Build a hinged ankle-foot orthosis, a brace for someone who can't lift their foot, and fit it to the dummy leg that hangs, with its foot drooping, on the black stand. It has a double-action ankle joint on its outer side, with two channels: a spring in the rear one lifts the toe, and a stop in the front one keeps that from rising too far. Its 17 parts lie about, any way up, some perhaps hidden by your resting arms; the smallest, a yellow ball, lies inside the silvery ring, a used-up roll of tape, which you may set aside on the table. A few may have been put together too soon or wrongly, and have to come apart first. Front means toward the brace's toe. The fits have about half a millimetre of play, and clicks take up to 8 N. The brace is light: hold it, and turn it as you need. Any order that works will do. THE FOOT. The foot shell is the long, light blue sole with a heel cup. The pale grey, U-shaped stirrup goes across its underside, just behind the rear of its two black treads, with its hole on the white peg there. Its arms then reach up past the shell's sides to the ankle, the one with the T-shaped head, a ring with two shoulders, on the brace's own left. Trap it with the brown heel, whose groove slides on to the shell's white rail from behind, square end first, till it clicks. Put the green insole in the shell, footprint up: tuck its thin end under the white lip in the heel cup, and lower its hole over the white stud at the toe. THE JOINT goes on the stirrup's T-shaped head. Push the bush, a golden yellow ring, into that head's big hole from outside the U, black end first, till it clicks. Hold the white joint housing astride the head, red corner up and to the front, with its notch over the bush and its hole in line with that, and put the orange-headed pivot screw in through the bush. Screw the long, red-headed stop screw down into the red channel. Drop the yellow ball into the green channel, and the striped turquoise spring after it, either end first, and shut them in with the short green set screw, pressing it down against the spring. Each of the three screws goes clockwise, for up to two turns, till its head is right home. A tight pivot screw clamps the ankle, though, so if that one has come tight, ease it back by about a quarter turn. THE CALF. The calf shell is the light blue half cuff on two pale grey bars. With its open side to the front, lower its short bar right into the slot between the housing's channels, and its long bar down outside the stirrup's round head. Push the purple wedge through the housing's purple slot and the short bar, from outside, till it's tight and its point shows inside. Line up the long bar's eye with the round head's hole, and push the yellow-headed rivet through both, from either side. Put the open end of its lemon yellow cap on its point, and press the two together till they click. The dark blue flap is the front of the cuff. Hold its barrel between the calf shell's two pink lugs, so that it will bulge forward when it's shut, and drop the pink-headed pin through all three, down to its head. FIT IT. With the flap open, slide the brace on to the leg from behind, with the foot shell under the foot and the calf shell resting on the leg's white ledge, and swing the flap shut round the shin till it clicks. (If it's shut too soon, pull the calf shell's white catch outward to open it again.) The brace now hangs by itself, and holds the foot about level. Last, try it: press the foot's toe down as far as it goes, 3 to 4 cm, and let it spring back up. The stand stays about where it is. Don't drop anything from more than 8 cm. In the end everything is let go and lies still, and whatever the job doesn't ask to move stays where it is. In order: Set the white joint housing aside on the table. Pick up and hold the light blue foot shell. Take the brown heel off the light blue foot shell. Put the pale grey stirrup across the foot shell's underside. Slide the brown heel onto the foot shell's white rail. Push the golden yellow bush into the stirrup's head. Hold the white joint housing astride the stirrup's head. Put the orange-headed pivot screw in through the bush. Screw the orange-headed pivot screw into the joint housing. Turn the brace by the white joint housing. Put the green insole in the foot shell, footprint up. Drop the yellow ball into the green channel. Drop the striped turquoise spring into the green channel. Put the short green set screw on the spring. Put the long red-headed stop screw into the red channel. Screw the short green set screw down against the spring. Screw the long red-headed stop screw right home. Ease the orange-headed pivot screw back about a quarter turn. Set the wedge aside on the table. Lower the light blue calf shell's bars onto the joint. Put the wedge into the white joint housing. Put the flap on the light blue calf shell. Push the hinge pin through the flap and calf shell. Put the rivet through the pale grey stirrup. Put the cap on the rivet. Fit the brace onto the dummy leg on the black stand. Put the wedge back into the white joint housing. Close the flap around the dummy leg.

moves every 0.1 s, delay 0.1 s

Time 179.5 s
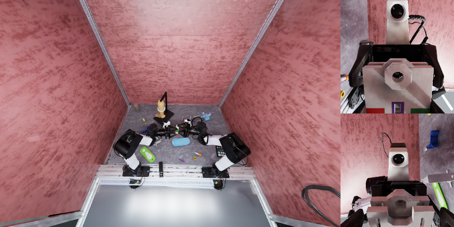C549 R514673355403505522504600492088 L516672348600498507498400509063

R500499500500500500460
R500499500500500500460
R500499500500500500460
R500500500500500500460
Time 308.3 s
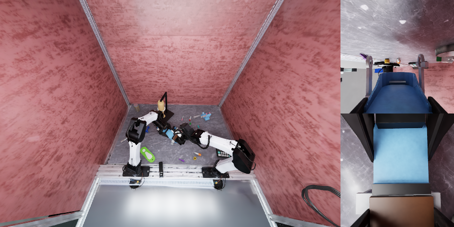C549 R514693345450580533551497586068 L502695353568561460552498585068

R489477510509499512490 L500499497496499500490
R493481507507500510490 L501499496496499500490
R495484505506500508490 L501498496496499500490
R496484505506500508490 L501498496496499500490
R498487504505500507490 L501498496496499500490
R499489503504500506490 L501498496496499500490
R501491501503500505490 L501498496496499500490
R502493500503500504490 L501498497496499500490
R504495499502500503490 L501498497497499500490
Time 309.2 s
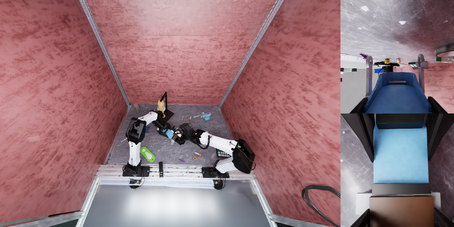C549 R514693345449580533551498586068 L501695353568561460552498585068

R505496499502500503490 L501498497497499499490
R505496499502500503490 L501498498497499499490
R505496499502500503490 L501498498
R506496500503500503490 L501498498
R506495500503500502490 L501497499
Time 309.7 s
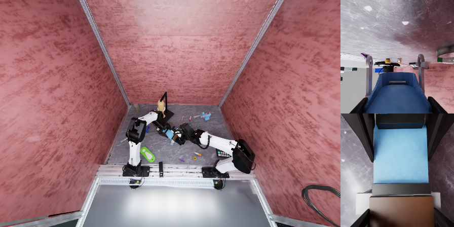C549 R514694345449580532552499586068 L501695352568561459552499585068

R506495500503500502490 L501497499
R504496500503499502490 L500498500
R502497501
R501499502
